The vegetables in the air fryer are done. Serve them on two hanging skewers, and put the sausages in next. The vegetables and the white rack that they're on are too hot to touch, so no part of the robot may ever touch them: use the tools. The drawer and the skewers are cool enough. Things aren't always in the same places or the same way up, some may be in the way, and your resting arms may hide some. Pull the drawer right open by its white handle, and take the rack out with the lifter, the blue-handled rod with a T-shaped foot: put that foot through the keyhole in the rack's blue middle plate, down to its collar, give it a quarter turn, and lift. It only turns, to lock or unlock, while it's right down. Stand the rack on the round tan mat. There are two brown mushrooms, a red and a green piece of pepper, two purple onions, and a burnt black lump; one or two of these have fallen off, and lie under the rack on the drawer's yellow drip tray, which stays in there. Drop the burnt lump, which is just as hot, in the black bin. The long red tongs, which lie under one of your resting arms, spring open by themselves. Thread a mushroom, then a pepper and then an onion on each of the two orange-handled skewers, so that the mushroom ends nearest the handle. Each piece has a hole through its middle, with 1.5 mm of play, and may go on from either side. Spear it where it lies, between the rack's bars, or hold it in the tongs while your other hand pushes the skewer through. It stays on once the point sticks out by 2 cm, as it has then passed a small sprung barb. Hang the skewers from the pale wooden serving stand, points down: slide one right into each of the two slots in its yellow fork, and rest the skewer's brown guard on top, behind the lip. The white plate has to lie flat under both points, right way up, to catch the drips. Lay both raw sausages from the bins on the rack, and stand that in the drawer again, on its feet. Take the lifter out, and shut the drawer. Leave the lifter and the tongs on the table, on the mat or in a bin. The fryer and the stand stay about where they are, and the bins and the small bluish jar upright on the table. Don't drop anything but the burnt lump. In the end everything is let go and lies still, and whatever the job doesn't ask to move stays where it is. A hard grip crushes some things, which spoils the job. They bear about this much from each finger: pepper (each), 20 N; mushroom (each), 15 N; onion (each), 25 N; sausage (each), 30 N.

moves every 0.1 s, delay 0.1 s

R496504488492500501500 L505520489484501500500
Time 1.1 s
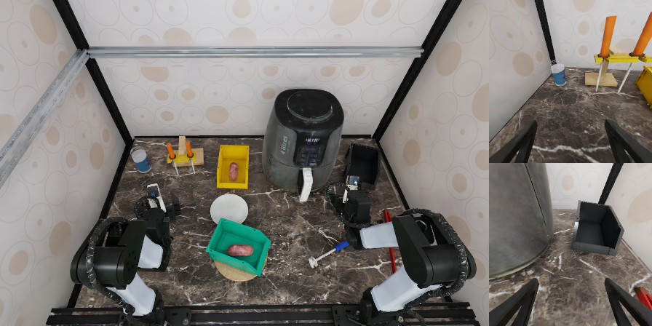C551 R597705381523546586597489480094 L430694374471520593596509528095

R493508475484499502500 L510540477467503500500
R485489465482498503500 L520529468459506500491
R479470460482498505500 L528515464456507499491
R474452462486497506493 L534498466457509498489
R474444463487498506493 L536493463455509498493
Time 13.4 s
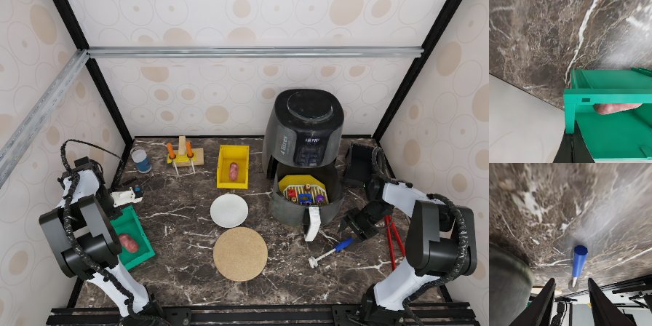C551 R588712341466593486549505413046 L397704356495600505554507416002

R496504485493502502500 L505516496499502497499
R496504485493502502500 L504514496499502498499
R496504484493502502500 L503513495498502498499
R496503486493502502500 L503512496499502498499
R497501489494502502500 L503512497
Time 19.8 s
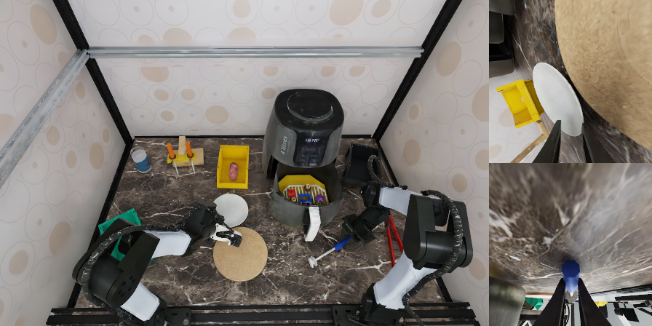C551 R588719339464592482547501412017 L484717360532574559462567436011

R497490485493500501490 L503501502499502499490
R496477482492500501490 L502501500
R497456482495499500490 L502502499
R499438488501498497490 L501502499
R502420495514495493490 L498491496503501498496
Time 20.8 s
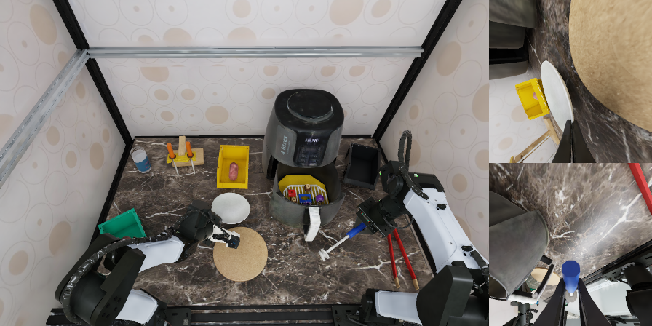C551 R588678336479597511556521420017 L484708358538567564465574443004

R504418501528494484490 L498492500503499498497
R506421507529497482490 L497495500503499499497
R505428516530501479490 L498494501503499499497
R506431523531506478490 L498494501503498498497
R501436535533511475490 L498493502504498498497
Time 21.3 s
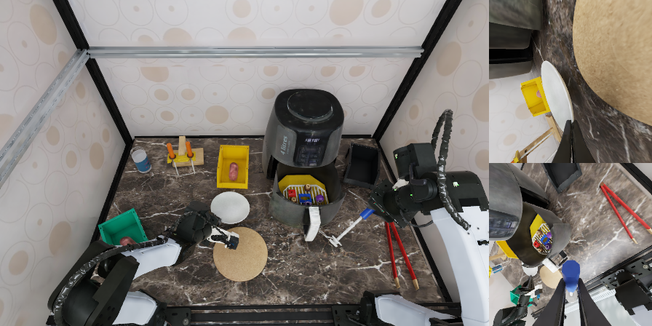C551 R587650338497591541570531436017 L484708357538567563465574443004

R498436547537515474490 L499492503504498498497
R487448563536517472490 L500493504503499498497
R482457573536520471490 L500493505503499499497
R476468576534521472490 L500495504
R472473574533520473490 L501496503
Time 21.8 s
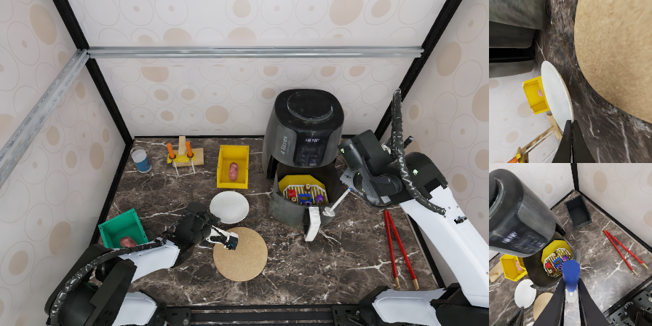C551 R576643358532572561578516440017 L483707357539565565466576444004

R476481558529518481490 L501497502
R480487544526515489490 L500498502
R489498523521514497490
R493507512517513501490
R495514505512511501490
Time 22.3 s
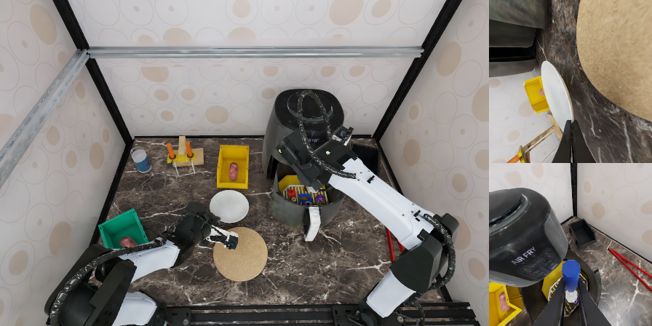C551 R566651373553555564572510432017 L483707357539565565466576445003

R495520503508508499490
R497509503508506498490
R499496503509504499490
R500485504511503500490
R501482504510502500490
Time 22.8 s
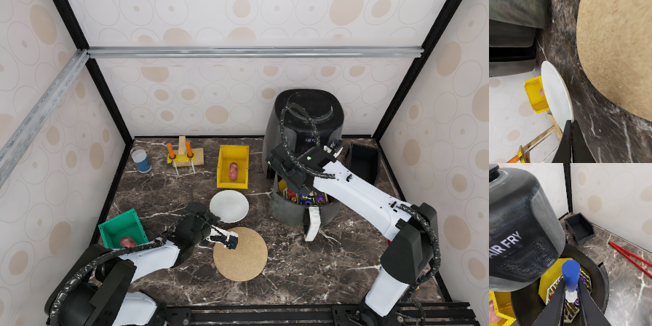C551 R565660373557556561569509428017 L483707357539565565466576445003

R501483504510502499490
R501483503510502499490
R501484503509501499490
R500486502507501499490
R501489501504501500490
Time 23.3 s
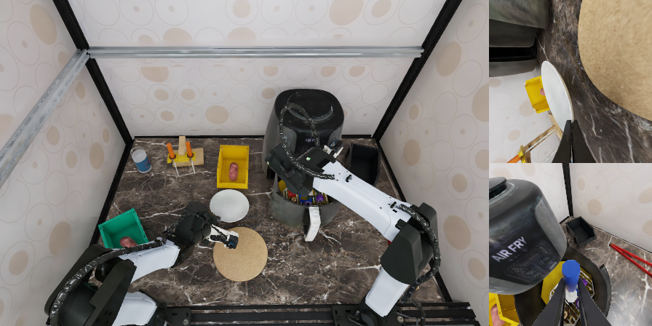C551 R565658374558551563568512428017 L483706358539565566466576445003

R501492500
R501494500
R501496499
R501497499
R501498499
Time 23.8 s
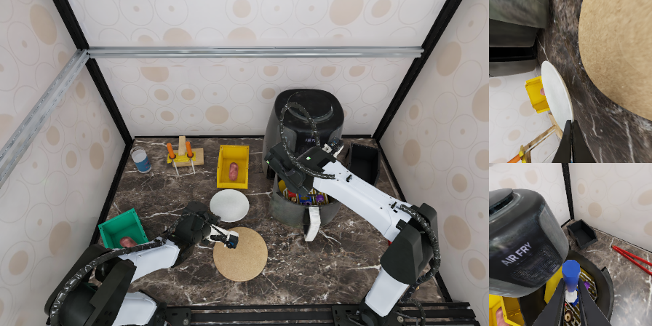C551 R565656375559550564567514427017 L483706358539565566466576445003

R501498499
hold
hold
hold
hold
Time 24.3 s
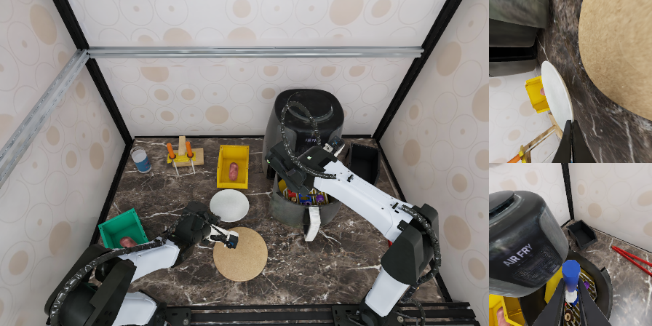C551 R565655374559550564567514427017 L483706358539565566466576445003

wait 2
R497505499502500500490 L489500504502491499498
R494508497504501500490 L478499508504482497497
R493514497503500500490 L462502509505472496497
R494520498 L450507507506466496498
R497523499 L446513506505466497498
R499523500 L448515508504469497498
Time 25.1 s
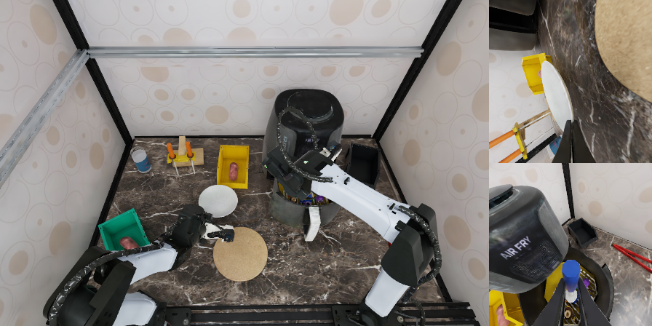C551 R563659373558549565568515428017 L472707361520561577484579441003

R499516500501500499490 L455515514504475498497
R500510499501500498490 L461517516502481499498
R499505499 L466518518500486500497
R500504499 L471516521500489500497
R500505499 L478510527501492500498
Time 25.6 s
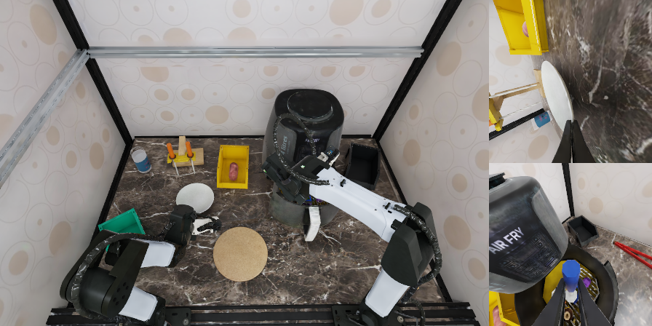C551 R563662373558549565567515428017 L455715367499562579500579438003

R501505499 L486506531501495500497
R501505499 L493502532
R501504499 L497503532
L499505530
L499507529
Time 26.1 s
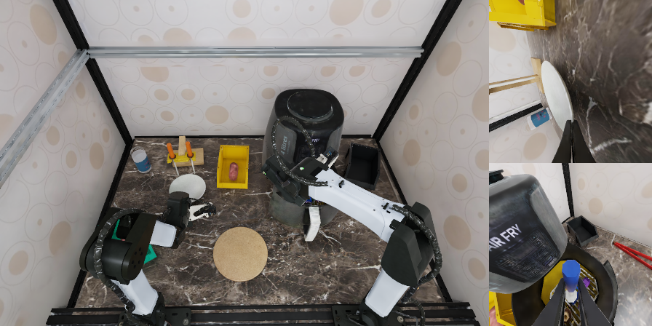C551 R563664373559548565568515428017 L451715381494560580505580440003

L499509523497502501497
L499511516495501501498
L500514510494501502498
L500518507492502502498
L499518501493502502498
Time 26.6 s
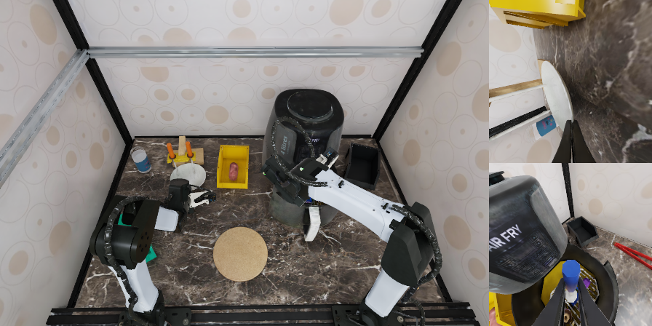C551 R563664373559548565568515428017 L451713392494559580505581441003

L499516498494501502498
L500514494495501501521
L501514494496501501521
L501514494496501501516
L501515493495501501500
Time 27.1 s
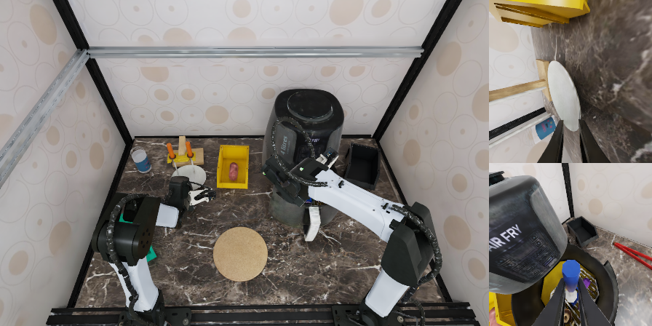C551 R563664373559548565568515428017 L450714393494560580505580440023

L501515493495501501500
L501514493495501501500
L501512494496501501500
L500508495497501501500
L501508487497501501500
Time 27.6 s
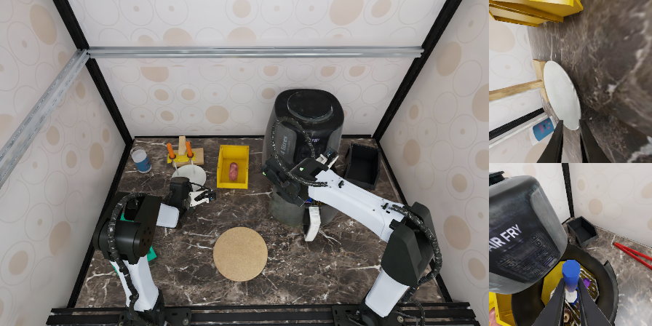C551 R563664373559548565568515428017 L450716392494561579505579439024

L501509478496501501500
L500506469494500501500
L499497468493500501500
L500478468492500501500
L500465467492499501500
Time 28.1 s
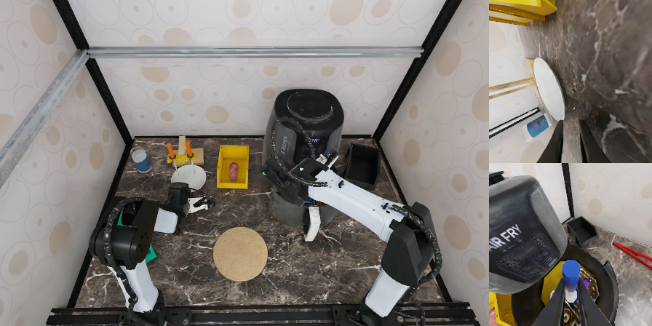C551 R563664373559548565568515428017 L449715385494565576504576435024

L499455469492495497500
L498454471491492494500
L493459480489483487500
L489463487488476481500
L485466492486469476505
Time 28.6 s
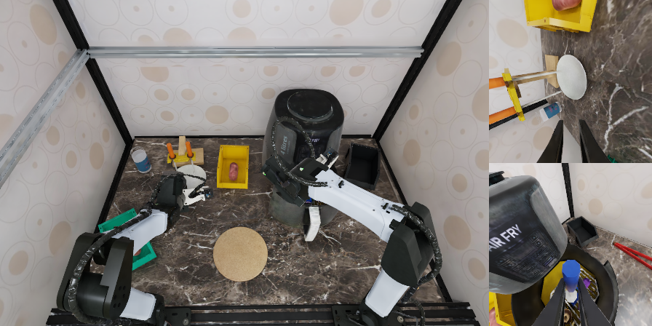C551 R563664373559548565568515428017 L450693382494567574518574435024

L482467493485465472505
L480467495486463471505
L481473496486462470500
L485482495485463469500
L489484495486463469500
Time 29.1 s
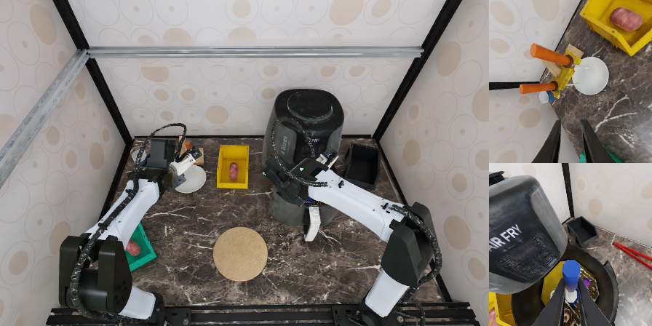C551 R563664373559548565568515428017 L444673388490575566565555448030

L492485496489463469505
L494485497491463469505
L497488498492463469505
L498490499492462469500
L499492501493465472500
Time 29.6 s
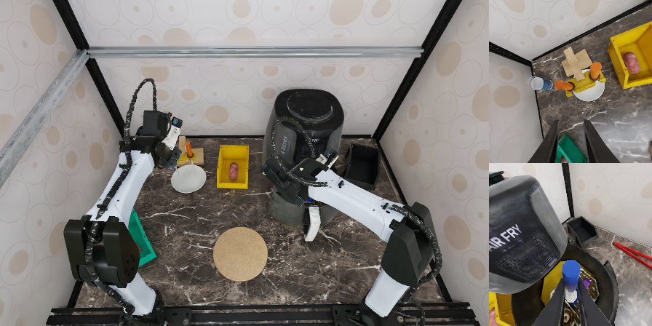C551 R563664373559548565568515428017 L442664394492581559595523481037

L499493502494468474500
L498499507496476481500
L497504512497483486500
L495515515496491493500
L494521516495495497500
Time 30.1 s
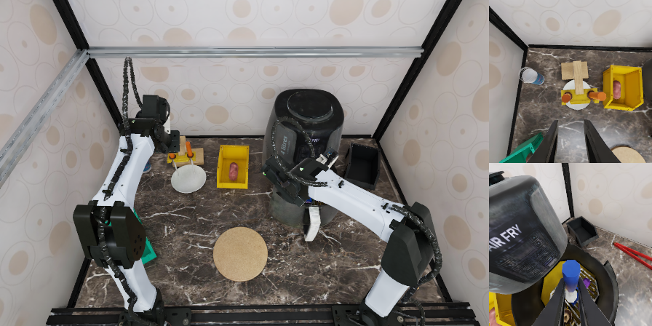C551 R563664373559548565568515428017 L443662402495582556600501507037

L495516508496497499500
L496507502498498499500
L497497499
L497495498
L497495498
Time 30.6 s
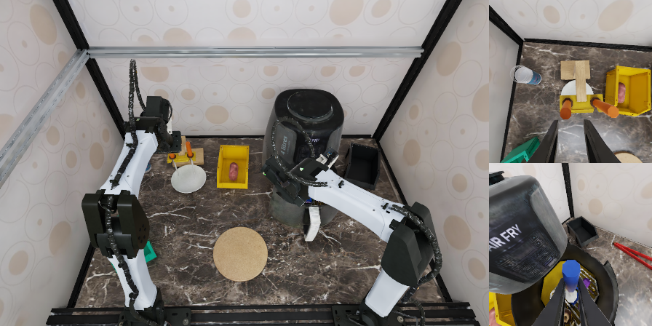C551 R563664373559548565568515428017 L442668404495585553600500508037

L497495498
L497495498
L498495498
L499496497
L500497497
L500498497
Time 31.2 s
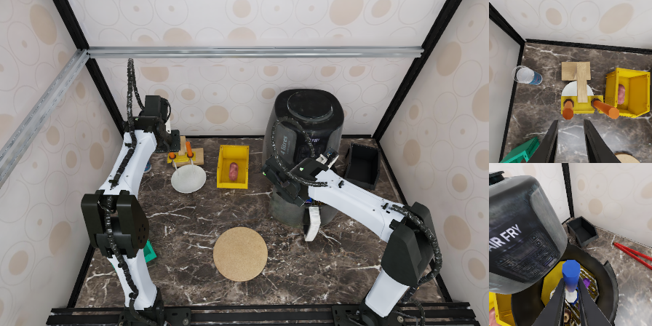C551 R563664373559548565568515428017 L441667404495584553600500509037

L500498497
L500498497
L500498498
L500498498
L500498499
L500498499
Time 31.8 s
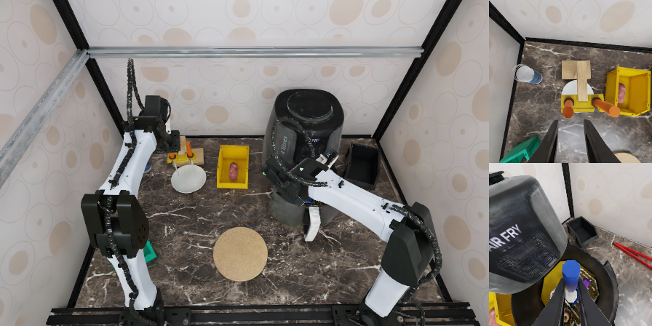C551 R563664373559548565568515428017 L441667404495585553600500509037

L500498499
L500498499
hold
hold
hold
hold
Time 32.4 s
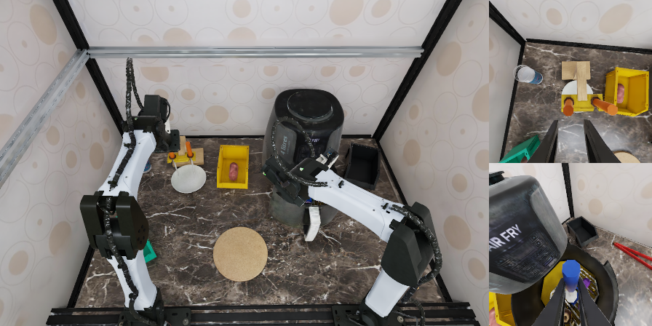C551 R563664373559548565568515428017 L441666404495584554600500510037

L500502500
R499502500 L498507505500499500500
R498504500 L496513510500498500500
R498507499 L495517513
R497509499 L495522515
R498507500 L496528516
R497504501 L497534515497498500500
R499503502 L498533512496498500500
R501503503 L498528508496499500500
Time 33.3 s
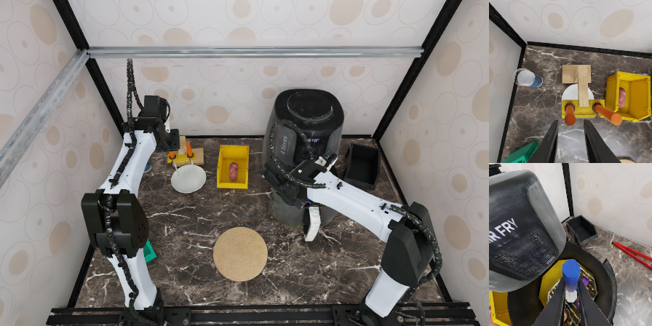C551 R563665372559548565568513428017 L441668407495583555599499511037

R504503503 L498522506497499500500
R506503502 L498520506497499500500
R506503502 L498519506497499500463
R508503502 L497519506497499500463
R507503503 L498519506497499500485
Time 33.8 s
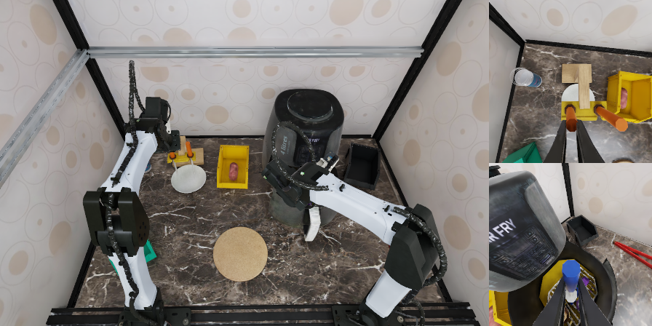C551 R564666372558547566568516428018 L441669407495583555599499511015

R505503503 L498519505497499500486
R502504503 L498519504496499500486
R502506502 L499519502496500500486
R503507501 L500515501495500500490
R504507501 L500512500495500500490
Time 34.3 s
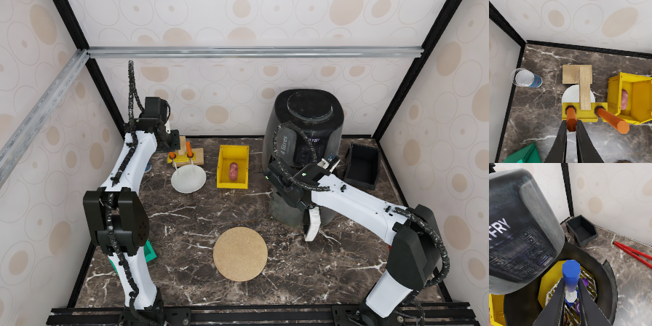C551 R565667372559547566568515428018 L440669407494583555599499512014

R502505500499501497490 L500508500496500500490
R500502500499501494490 L500504499497500500490
R497501500499501491490 L501503494
R495501501498501489490 L502503488
R493502502498501487490 L503503481
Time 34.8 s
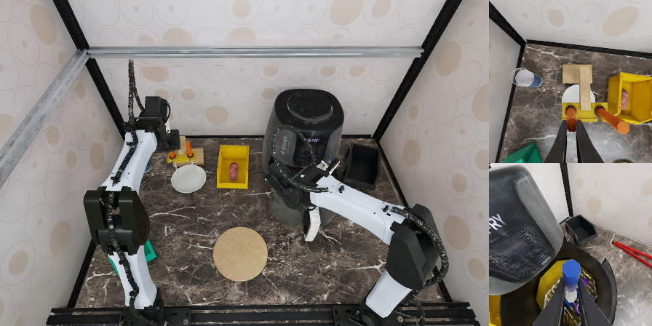C551 R564668372560546565568513428018 L440669408494584555599499512014

R493502501498501487490 L504503474
R493502501499501488490 L505503467497500500490
R494502500498501488490 L506501463496501501490
R492503501498501488490 L512496454497506501490
R491504502498500488490 L519490447498512501490
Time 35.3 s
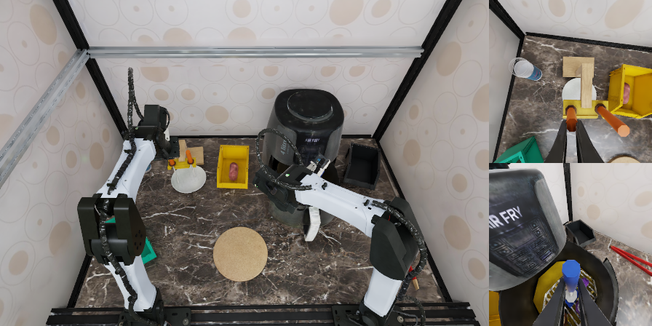C551 R561668372565539565569506428018 L440672399495585553599499512014

R493505502498500491490 L530486438499520501490
R496503503499500494490 L540482435500528501490
R498502503499500496490 L544481435500532501490
R498502503499500496490 L544481436501532501490
R498502503499500496490 L537484446501527501490
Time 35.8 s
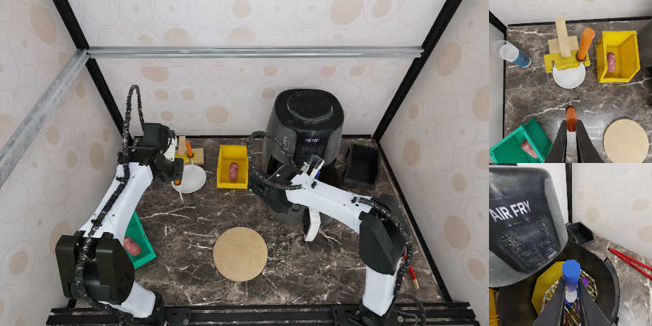C551 R559668372567537565569503428018 L452669376507585551599500486014

R498502503499500496490 L530487455501521500490
R498503503499500496490 L519490471501514500490
R498503503499500496490 L512494482500509500490
R499502502499500497490 L507496488500507500490
R500502501 L507496490500506500490
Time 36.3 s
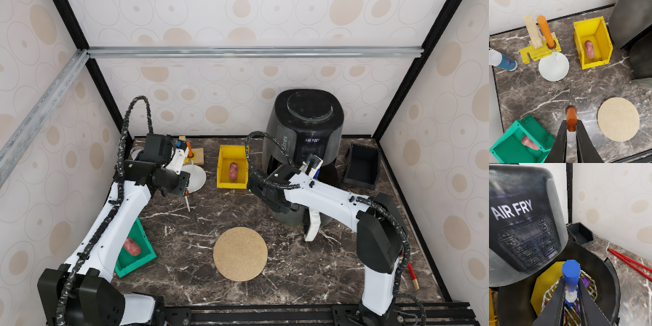C551 R558669372567536565569500428018 L457666367514585551596501472014

L507496490500505500490
L506495490500505500490
L505495492500504500490
L503496494
L502498497
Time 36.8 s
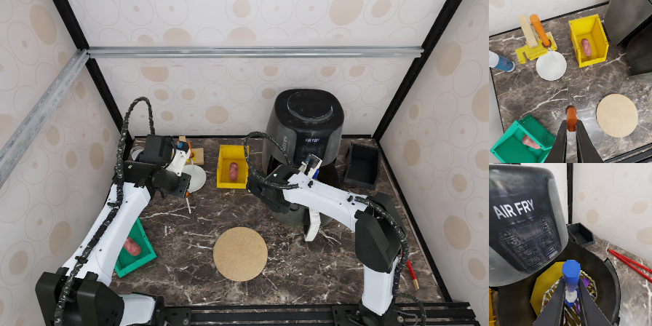C551 R558669372567535565569500428018 L459665365516585550595501468014

hold
hold
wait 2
R493501506501493500490
R487500512502486501490
R488498510502482503490
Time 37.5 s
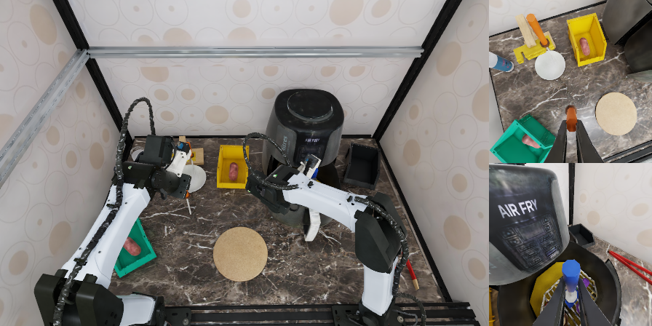C551 R558668373565532569573498432018 L459666364517585550595501467014

R488497508501480505490
R489497508500479505490
R489496507499478505490
R489496507499478505490
R489496506498477504490
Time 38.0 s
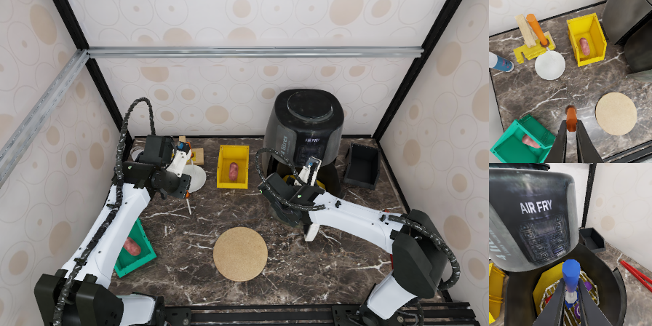C551 R558668373550532581585498448018 L459666364517585550595501467015

R489497505498475503490
R489497504498474503490
R488498502498473502490
R487498502498473501490
R487498501499473500490
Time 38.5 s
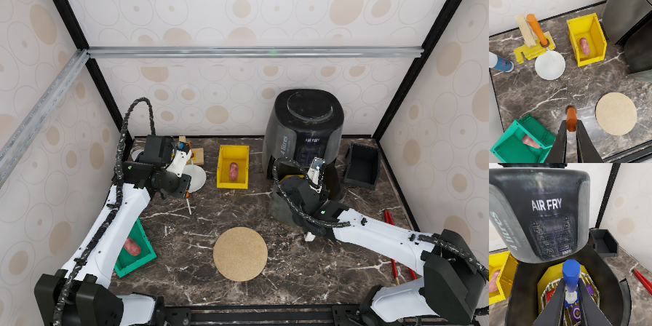C551 R559669373530534589595500468018 L459666364517585550595501467015

R486499500499472500490
R486499499499472500490
R486500498499471500490
R485500497499471500490
R484500496499471499490
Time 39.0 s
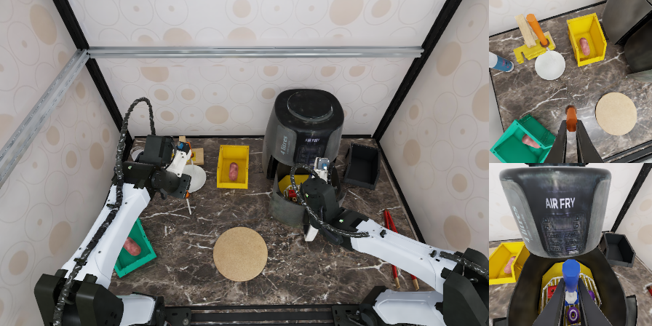C551 R559669374508535593600500491018 L459666364517585550595501467015

R484501495500471499490
R484501493500471499490
R484501492501470500490
R484501492500470499490
R484501491501470499490
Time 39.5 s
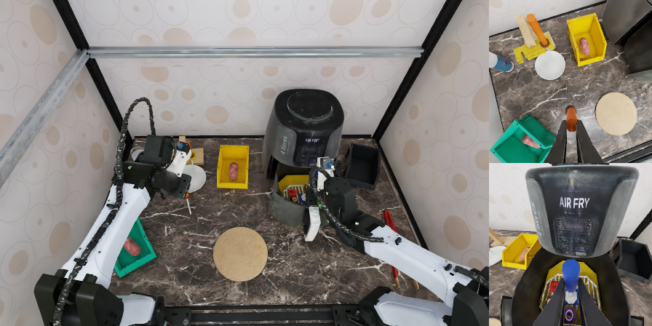C551 R559668374485536592599500516018 L459666364517585550595501467015

R484501490501470499490
R484501489501471500490
R485501488502471500490
R485501488502471499490
R486501487502471500490
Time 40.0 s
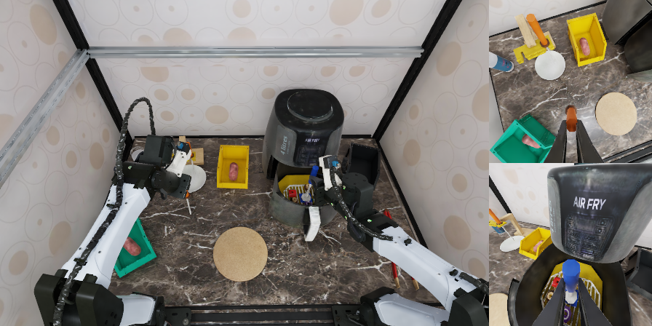C551 R559668374463536586592501539018 L459666364517585550595501467015

R486501487502471499490
R486502487502471499490
R487502487501472499490
R488502488501473499490
R490502490500478499490
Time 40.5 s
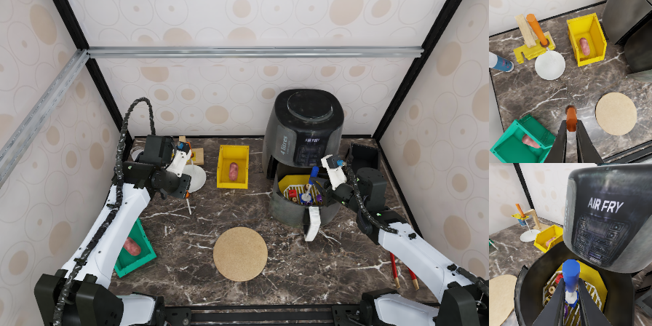C551 R559668374444535575580500560018 L459666364517585550595501467015

R492502492500483500490
R495501493500486500490
R497502495501489500490
R497501495501491500490
R496501494501493499490
